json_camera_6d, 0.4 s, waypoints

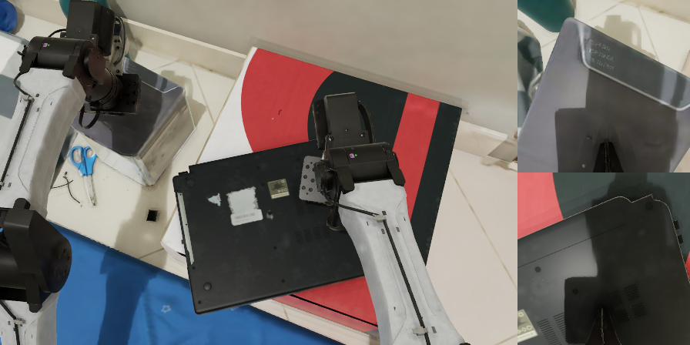R 117 22 749, 5 9 99, 99 15 -6, 0. L -244 -123 827, 1 8 100, 100 7 -2, 3. Camera 905, 0 -36 -93
{"right": {"position": [0.117, 0.022, 0.749], "rotation": [0.151, -0.985, 0.086, 0.988, 0.146, -0.059], "gripper": 0.000}, "left": {"position": [-0.244, -0.123, 0.827], "rotation": [0.067, -0.995, 0.077, 0.998, 0.066, -0.016], "gripper": 0.003}}

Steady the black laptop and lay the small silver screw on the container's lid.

{"right": {"position": [0.117, 0.028, 0.756], "rotation": [0.151, -0.982, 0.112, 0.988, 0.145, -0.061], "gripper": 0.000}, "left": {"position": [-0.243, -0.131, 0.833], "rotation": [0.083, -0.996, 0.046, 0.996, 0.081, -0.032], "gripper": 0.000}}
